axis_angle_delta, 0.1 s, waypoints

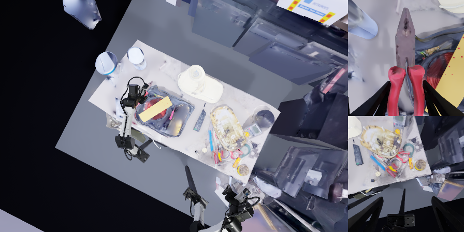R 278 -357 325, 50 -2 -87, -2 -100 1, 94. L 398 541 164, 39 9 -92, 1 -100 -10, 63. Camera 378 219 1416, 3 3 -100, 62 -78 0

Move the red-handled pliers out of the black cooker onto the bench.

right position: 0.0 0.0 0.0
left position: 0.0 5.1 -2.7; rotation: -0.85 0.35 -0.41 4.0; gripper: 2.2
